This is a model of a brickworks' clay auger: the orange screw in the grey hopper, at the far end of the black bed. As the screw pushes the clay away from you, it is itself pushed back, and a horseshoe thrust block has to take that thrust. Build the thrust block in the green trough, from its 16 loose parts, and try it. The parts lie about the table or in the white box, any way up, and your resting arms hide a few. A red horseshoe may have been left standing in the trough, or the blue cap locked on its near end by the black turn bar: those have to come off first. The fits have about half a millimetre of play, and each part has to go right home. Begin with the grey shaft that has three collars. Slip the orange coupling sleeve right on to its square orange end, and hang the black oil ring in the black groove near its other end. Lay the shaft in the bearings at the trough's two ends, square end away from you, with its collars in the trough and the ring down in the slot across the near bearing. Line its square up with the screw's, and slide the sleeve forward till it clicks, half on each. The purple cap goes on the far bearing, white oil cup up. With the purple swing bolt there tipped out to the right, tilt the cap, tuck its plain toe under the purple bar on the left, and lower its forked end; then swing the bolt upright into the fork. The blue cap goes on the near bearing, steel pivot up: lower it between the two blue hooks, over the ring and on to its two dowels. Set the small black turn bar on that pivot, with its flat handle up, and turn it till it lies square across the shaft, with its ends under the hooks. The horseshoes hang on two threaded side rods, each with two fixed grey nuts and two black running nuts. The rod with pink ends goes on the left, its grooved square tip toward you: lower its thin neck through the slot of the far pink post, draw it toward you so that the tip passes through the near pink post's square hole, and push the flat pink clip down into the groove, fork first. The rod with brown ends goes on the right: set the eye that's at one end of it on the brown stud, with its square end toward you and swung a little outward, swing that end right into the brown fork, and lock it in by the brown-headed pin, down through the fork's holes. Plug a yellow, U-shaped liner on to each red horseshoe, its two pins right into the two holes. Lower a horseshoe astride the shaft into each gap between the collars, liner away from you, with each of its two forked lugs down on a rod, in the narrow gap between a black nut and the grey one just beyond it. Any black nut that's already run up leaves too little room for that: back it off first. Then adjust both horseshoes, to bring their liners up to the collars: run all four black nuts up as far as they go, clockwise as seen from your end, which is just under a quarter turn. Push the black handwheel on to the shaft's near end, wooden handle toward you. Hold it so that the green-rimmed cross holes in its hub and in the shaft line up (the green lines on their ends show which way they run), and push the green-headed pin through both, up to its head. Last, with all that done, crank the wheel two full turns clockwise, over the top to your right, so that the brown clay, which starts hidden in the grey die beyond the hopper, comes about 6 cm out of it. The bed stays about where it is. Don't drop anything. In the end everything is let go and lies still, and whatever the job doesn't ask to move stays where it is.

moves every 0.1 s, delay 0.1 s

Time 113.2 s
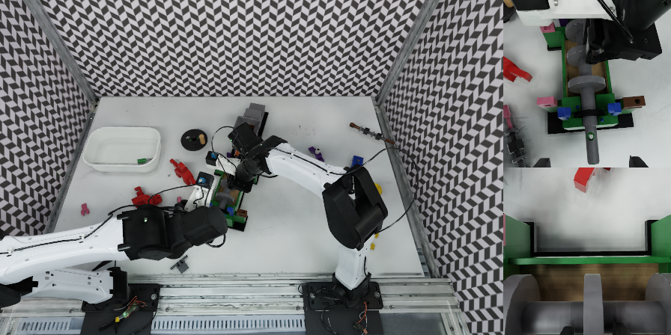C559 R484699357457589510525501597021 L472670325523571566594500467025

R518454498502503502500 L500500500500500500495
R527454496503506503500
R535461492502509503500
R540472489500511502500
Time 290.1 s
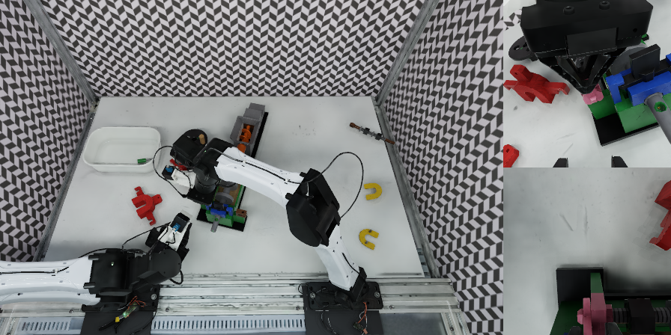C559 R461695345475597506526501597031 L455688323532541585585528455025

R511468507501501499514
R517467514502501498500
R524474525503502497500
R530483531503503496500
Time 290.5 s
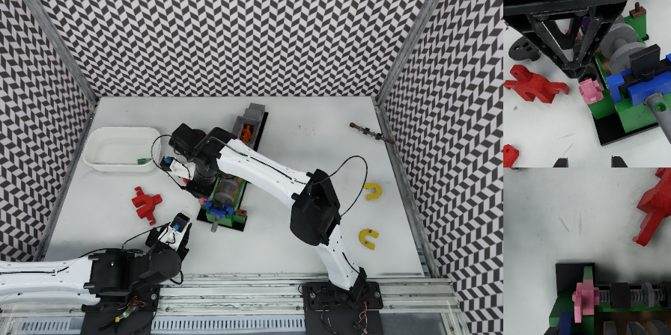C559 R464684351473596510528498596038 L455688323532541585585528455025

R531491534503502496500
R522497523502501496500
R521497523502500496500
R522496525503500497500
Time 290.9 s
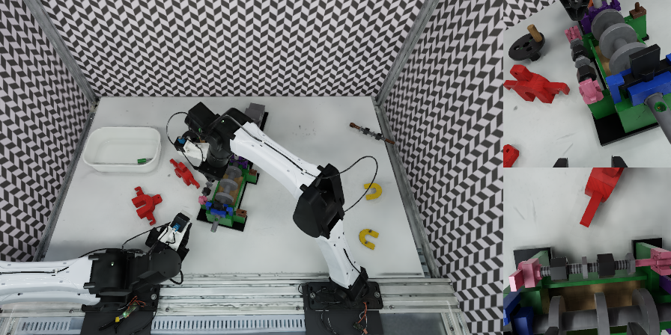C559 R472682361476596514531494595038 L455688323532541585585528455025

R525494530503500497500
R521496524503500498500
R524497526503501498500
R525498525503501497500
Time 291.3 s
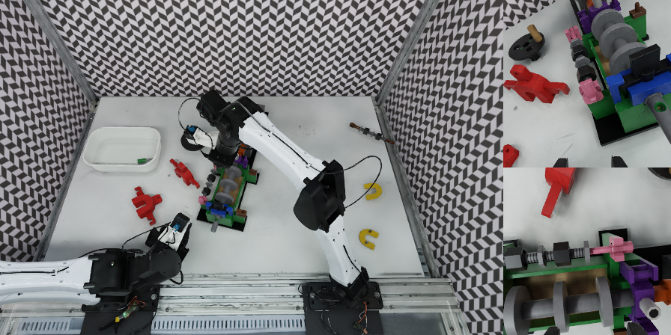C559 R479680370478596518534491594038 L455688323532541585585528455025

R528497529503501497500
R521497522503500498500
R525499523503501497500
R527500523503500497500
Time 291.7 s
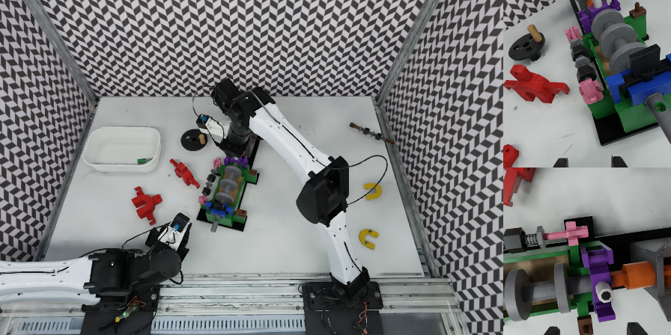C559 R486679378480596521536487592038 L455688323532541585585528455025

R531499528503501497500
R523499522503500498500
R526500523503501497500
R527500523504501497500
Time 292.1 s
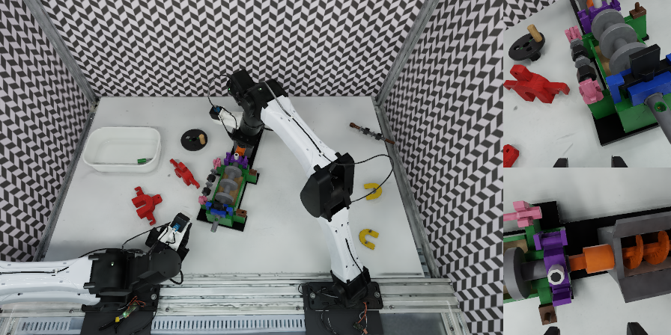C559 R496679386483595525538483591038 L455688323532541585585528455025

R530500527505501497500
R523500521504500498500
R527500524505501498500
R528499526505501498500
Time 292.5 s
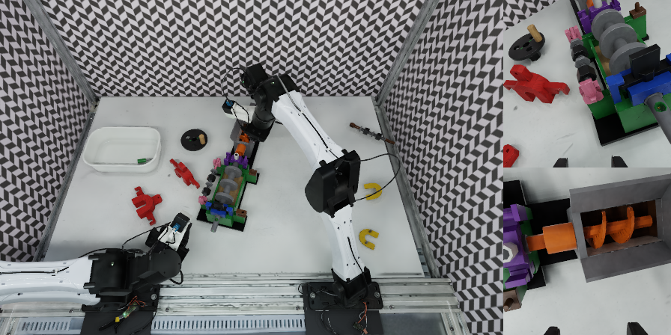C559 R504679392486595527539481590038 L455688323532541585585528455025

R532500528506501498500
R525500523505501498500
R528503521504501497500
R530506519503501496500
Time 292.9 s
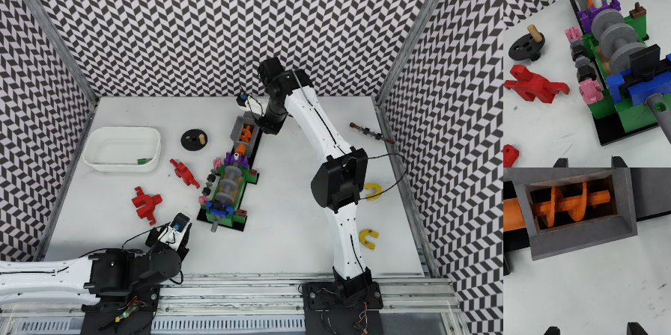C559 R515679399489595531542476588038 L455688323532541585585528455025

R535508521503501496500
R528506517503501497500
R532507517503501497500
R533509516502501496500
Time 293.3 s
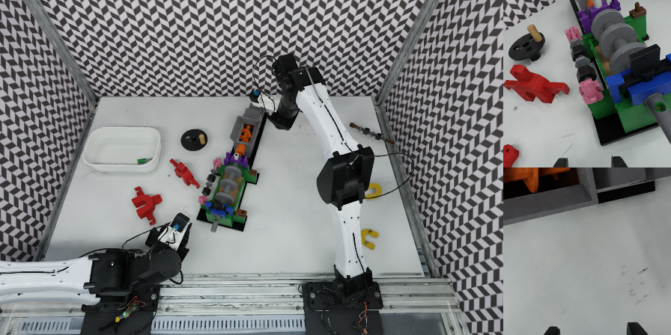C559 R524680404493594533543473586038 L455688323532541585585528455025

R538509517502501496500
R529507514502501496500
R532508514502501496500
R533509513502501496500
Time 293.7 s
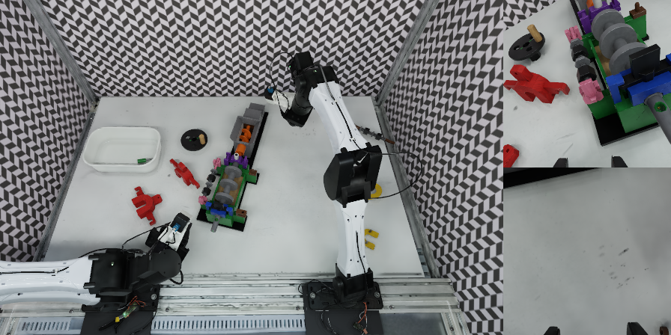C559 R536681408497594535545470584038 L455688323532541585585528455025

R539510514502501496500
R530509511502501496500
R534509510502501496500
R534510510502501496500
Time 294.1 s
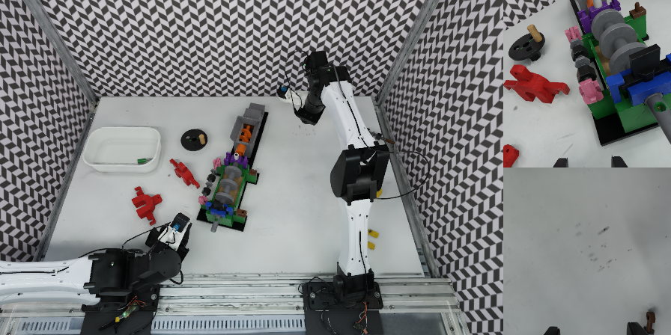C559 R547683412501593536546467583038 L455688323532541585585528455025

R540510510502501496500
R531506509502501496500
R534507508502501496500
R535509507501501496500
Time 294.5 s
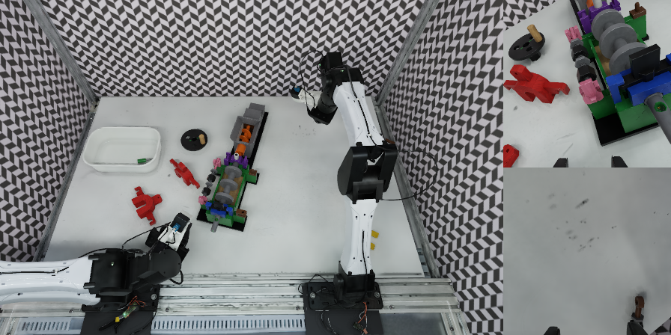C559 R559684414506593537546464581038 L455688323532541585585528455025

R541512507501501495500
R532511505501501496500
R534513504501501496500
R535514504501501496500
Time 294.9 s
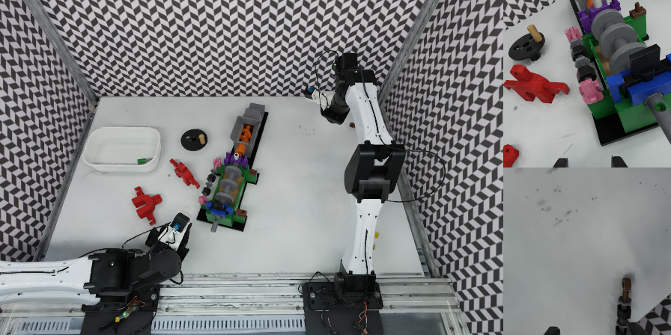C559 R569686415510592537547463580038 L455688323532541585585528455025

R540513504501501495500
R532509504501501496500
R534511503501502496500
R535515502500501496500
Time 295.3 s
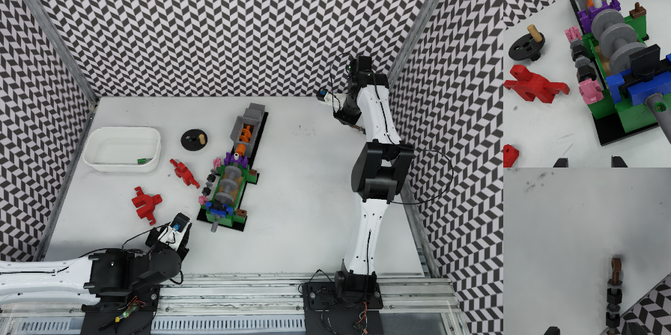C559 R581688415514592538548460578038 L455688323532541585585528455025

R540518501500501496500
R533516501500501496500
R535517499500502496500
R532516500500501496500
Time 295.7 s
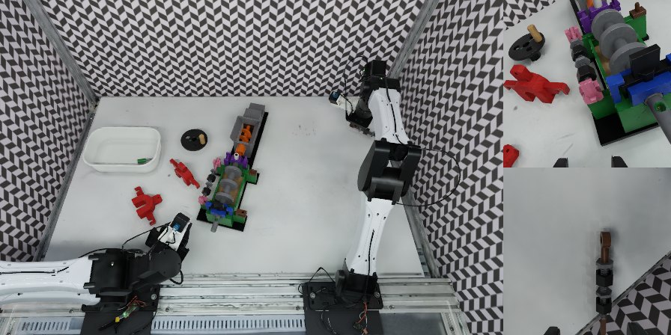C559 R592692415519591537549459577038 L455688323532541585585528455025

R532517500500501496500
R530516500500501496500
R522514499
R517513500
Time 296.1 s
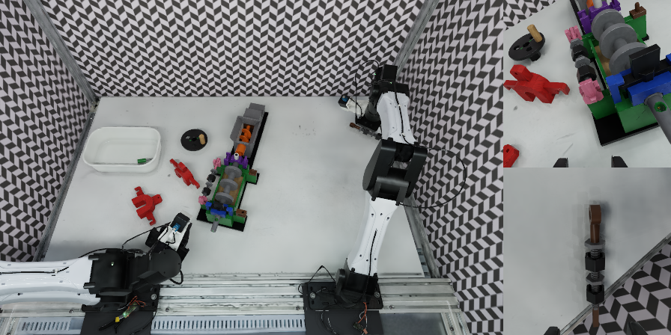C559 R602695414522590536548457576038 L455688323532541585585528455025

R513513502
R512514502
R512514501
R510513500500500500500
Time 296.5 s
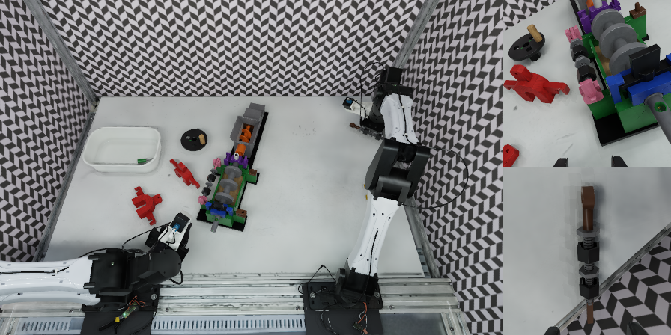C559 R605697415523590536548457577038 L455688323532541585585528455025

R509512501
R508512501501500500500
R508513501
R506511500
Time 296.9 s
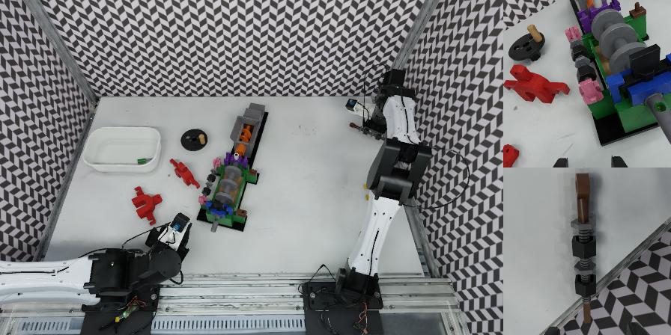C559 R608698415524590537548456576038 L455688323532541585585528455025

R504509501
R502508501
R500508501
R500508500
